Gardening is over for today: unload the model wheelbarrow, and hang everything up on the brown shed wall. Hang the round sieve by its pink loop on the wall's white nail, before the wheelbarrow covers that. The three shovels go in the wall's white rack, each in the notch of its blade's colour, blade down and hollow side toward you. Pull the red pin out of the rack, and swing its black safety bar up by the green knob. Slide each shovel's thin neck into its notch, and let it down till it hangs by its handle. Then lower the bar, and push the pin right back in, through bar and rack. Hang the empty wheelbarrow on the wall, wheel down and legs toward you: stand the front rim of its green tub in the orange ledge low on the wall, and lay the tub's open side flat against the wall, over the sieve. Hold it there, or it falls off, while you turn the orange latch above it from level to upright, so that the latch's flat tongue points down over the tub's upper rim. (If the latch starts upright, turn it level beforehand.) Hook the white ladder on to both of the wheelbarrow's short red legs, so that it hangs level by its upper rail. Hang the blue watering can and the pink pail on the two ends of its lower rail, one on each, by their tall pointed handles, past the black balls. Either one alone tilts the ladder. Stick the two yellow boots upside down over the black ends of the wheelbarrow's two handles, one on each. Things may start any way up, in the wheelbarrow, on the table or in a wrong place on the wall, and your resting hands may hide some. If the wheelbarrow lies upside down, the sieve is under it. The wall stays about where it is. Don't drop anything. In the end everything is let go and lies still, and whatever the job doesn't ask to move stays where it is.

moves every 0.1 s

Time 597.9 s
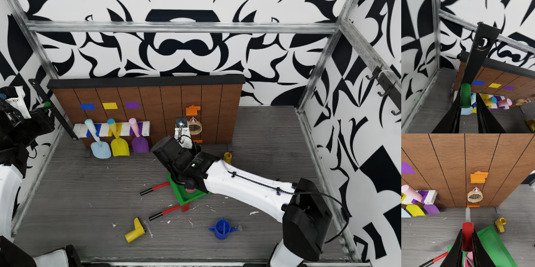C551 R485655373497551586600497505017 L387631385505526597595468504026

L495499507501497501500
L495499504501497501491
L495498502500497501491
L496498501501497501495
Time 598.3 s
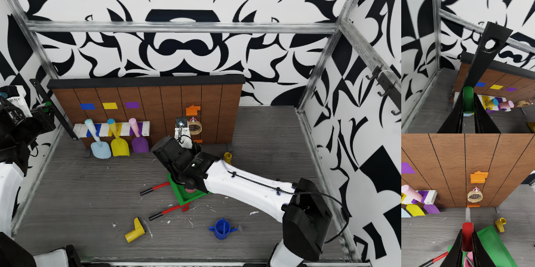C551 R485655373497551586600497505017 L386631386504526597595468505018

L496498501
L496498501
L497499500
L498500500
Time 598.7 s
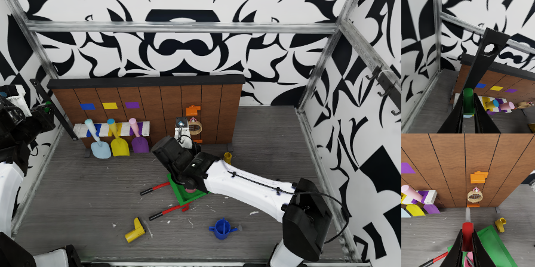C551 R485655373497551586600497505017 L386630386503525597595468505018

hold
hold
L499502499
hold
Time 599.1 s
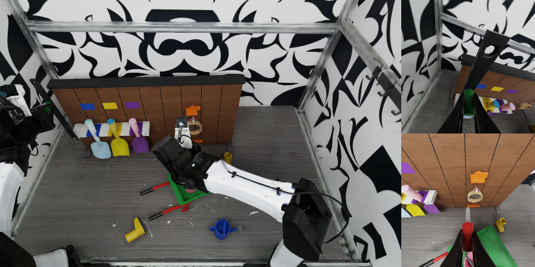C551 R485655373497551586600497505017 L386630386502524597595469506018

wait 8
L512502500499500508500
L524502501498500516500
L533504501498500522500
L535505500498499526500
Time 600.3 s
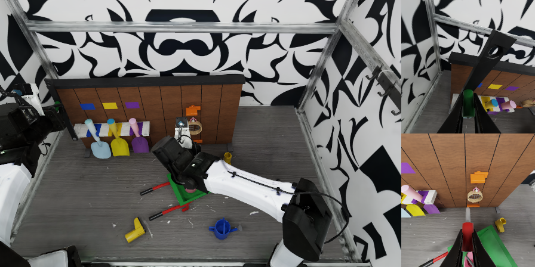C551 R485655373497551586600497505017 L394631387501526597598480504018

L530508499498497528500
L527509500498496530500
L524511500499496530500
L523511501499496530500
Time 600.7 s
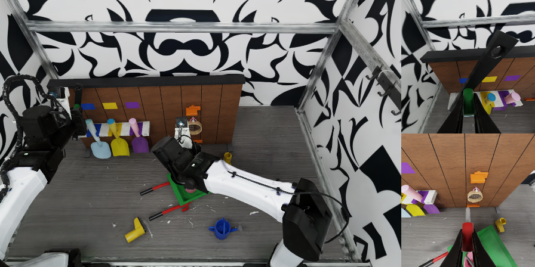C551 R485655373497551586600497505017 L407635387495527596600507503018

L522513501500496530500
L521514501500496530500
L520516503501496530500
L520519504500496530500
